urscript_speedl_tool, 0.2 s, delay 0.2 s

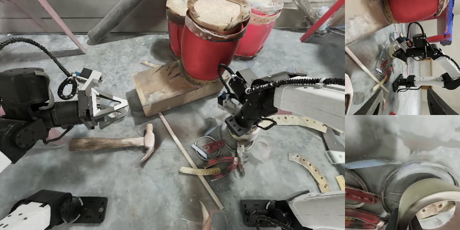R 222 516 195, 1 100 -4, 87 1 50, 14. L -132 339 190, 93 27 26, 30 -95 -10, 61. Camera 562, -1 89 45, 100 1 0

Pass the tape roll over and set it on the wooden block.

speedl(in_tool([0.003, 0.001, -0.003, 0.00, 0.02, 0.00]), a=5) # right
rq_move(238) # right
speedl(in_tool([0.000, 0.000, 0.000, 0.00, 0.00, 0.00]), a=5) # left
rq_move(92) # left
